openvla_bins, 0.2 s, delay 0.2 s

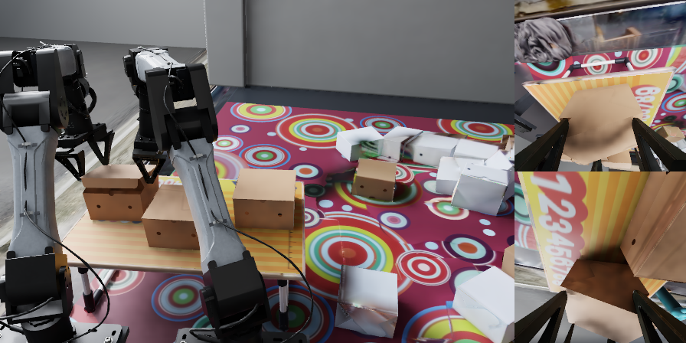R -237 -5 981, -12 89 45, 11 46 -88, 88. L -373 -8 987, 17 91 38, 29 -41 86, 87. Camera 579, 0 -86 -50

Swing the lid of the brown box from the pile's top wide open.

129 124 128 134 128 129 244 127 124 128 134 129 127 243
